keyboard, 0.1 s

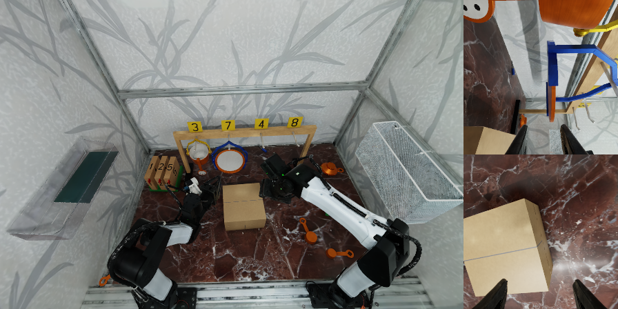R 133 684 372, -14 94 32, 96 21 -19, 63. L -81 702 454, 45 4 89, 3 -100 3, 33. Camera 869, -2 76 65, 100 3 0

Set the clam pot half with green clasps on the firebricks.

-
